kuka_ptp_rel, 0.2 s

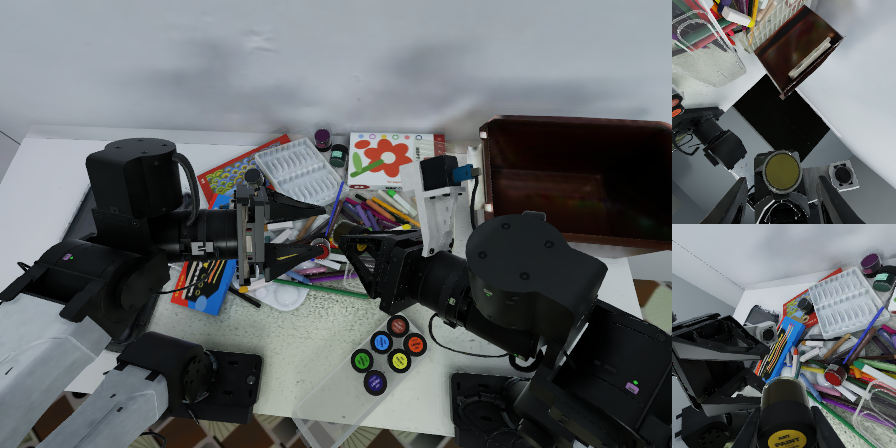R joints 51 43 27 -10 -7 45, 169 5 198, 47 77 -43, 40 -62 -68, 34. L joints -9 48 26 -18 62 -100, 183 59 192, 21 -93 -30, 75 -5 66, 49. Camera 50 2 557, 36 8 -93, 8 -100 -5

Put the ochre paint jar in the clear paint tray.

R: PTP_REL {A1 5.66, A2 3.65, A3 4.12, A4 -9.03, A5 1.42, A6 -0.61}
R: GRIP(23.5)
L: PTP_REL {A1 1.98, A2 -4.38, A3 1.07, A4 -4.05, A5 -4.27, A6 3.46}
L: GRIP(50.4)
